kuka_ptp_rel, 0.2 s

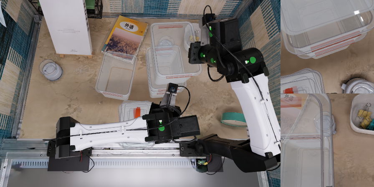R joints 19 81 98 -66 4 13, 340 -202 323, 62 15 -77, 11 -99 -10, 2. L joints -83 111 109 -70 -39 -63, 162 -106 224, 64 -16 -75, -24 -97 0, 0. Camera 1 3 877, 30 -2 -96, 0 -100 3

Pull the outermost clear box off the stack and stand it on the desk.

R: PTP_REL {A1 -4.36, A2 -1.32, A3 -0.87, A4 -0.43, A5 -2.28, A6 -3.04}
R: GRIP(0.0)
L: PTP_REL {A1 1.66, A2 -0.23, A3 -0.46, A4 1.26, A5 -0.07, A6 0.74}
